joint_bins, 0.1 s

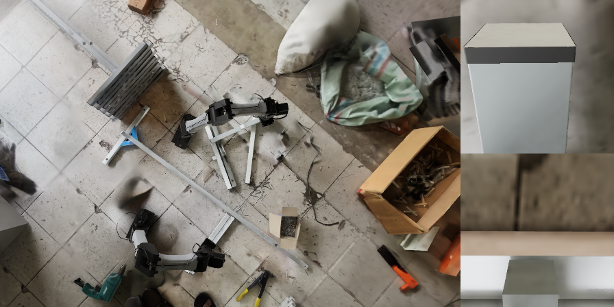R joints 12 119 87 -58 0 23, 379 -220 46, 0 0 -100, -20 -98 0, 17. L joints 35 132 108 -66 1 -14, 366 550 40, 0 -1 -100, 75 -66 1, 62. Camera 326 233 1392, -3 4 -100, 91 42 -1

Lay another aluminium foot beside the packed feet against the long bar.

128 128 128 128 128 128 0 128 128 128 128 128 128 168
